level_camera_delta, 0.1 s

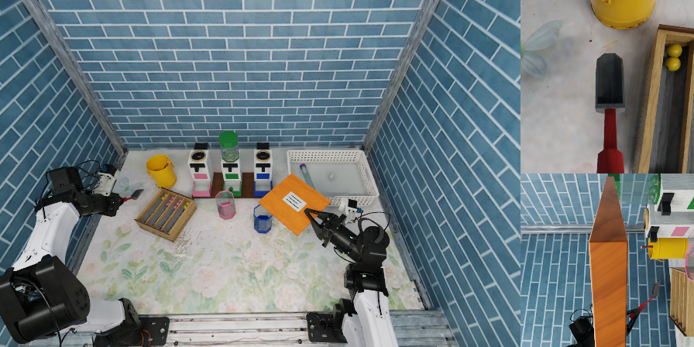R 138 623 371, -72 -1 70, 0 100 2, 6. L -466 701 462, 10 79 61, 98 4 -21, 14. Camera 867, 0 77 64, 100 0 0

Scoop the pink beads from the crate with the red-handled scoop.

R500500500500500500494 L530499462496511497486
